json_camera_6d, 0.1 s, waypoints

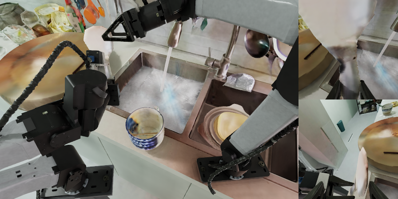R -100 -168 455, -93 31 20, 3 -49 87, 66. L -125 -60 527, 5 -56 82, 100 3 -4, 30. Camera 722, -3 -64 -77
{"right": {"position": [-0.100, -0.168, 0.455], "rotation": [-0.365, -0.818, -0.444, 0.030, -0.487, 0.873], "gripper": 0.066}, "left": {"position": [-0.125, -0.060, 0.527], "rotation": [0.006, -0.826, -0.564, 0.999, 0.034, -0.040], "gripper": 0.030}}

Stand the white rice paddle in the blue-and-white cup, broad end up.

{"right": {"position": [-0.119, -0.166, 0.471], "rotation": [-0.360, -0.823, -0.439, 0.062, -0.490, 0.869], "gripper": 0.067}, "left": {"position": [-0.121, -0.071, 0.516], "rotation": [-0.027, -0.794, -0.607, 0.997, 0.021, -0.072], "gripper": 0.000}}
